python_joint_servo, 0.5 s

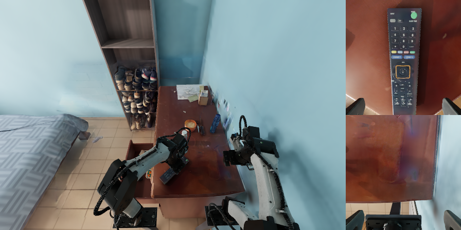R joints -15 63 67 -80 -4 -14, 196 -269 200, 25 0 -97, 0 -100 0, 92. L joints -40 90 64 -55 2 8, 232 32 92, 11 -12 -99, -74 -67 0, 89. Camera -96 43 839, 70 -1 -72, -2 -100 0
right.servo_j([-0.258, 1.101, 1.177, -1.401, -0.066, -0.248])
right.gripper.move(0.092)
left.servo_j([-0.690, 1.568, 1.117, -0.960, 0.027, 0.144])
left.gripper.move(0.089)

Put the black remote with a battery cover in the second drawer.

left.servo_j([-0.695, 1.563, 1.092, -0.942, 0.028, 0.130])
left.gripper.move(0.088)
